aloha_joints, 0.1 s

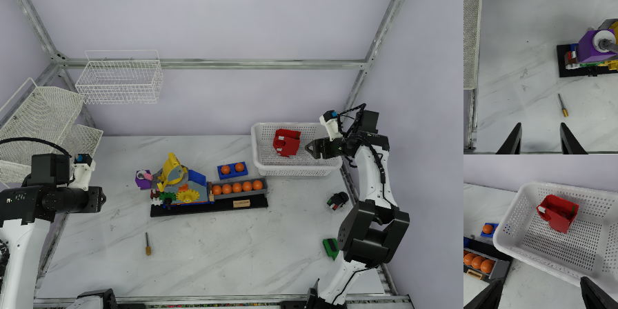R joints -18 104 101 -51 -34 -25, 466 -356 248, 64 39 -67, 38 -91 -16, 79. L joints 7 63 81 -76 3 5, 245 324 273, 52 0 -86, 1 -100 0, 38. Camera -120 -41 891, 65 -2 -76, -2 -100 1
[0.115, 1.105, 1.409, -1.330, 0.056, 0.085, 0.40, -0.317, 1.815, 1.760, -0.893, -0.597, -0.437, 0.84]

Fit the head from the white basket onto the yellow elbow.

[0.107, 1.112, 1.392, -1.310, 0.052, 0.089, 0.41, -0.329, 1.969, 1.852, -0.753, -0.754, -0.517, 0.99]
